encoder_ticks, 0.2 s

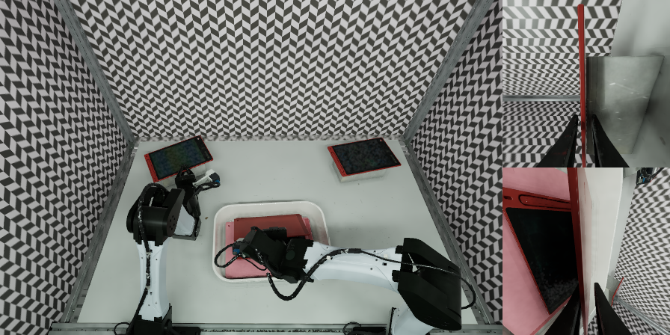R joints 66 98 62 -24 40 -40, 259 7 103, 74 7 -67, 66 6 75, 16. L joints -7 131 50 84 -23 92, 522 307 85, 96 28 1, 0 1 -100, 18. Camera -111 49 882, 63 2 -78, 1 -100 -2
2799,3168,2755,1773,2508,1587,16,1972,3543,2613,3005,1791,3094,18

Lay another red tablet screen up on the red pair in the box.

2778,3193,2797,1723,2458,1598,54,1972,3544,2613,3008,1791,3095,0
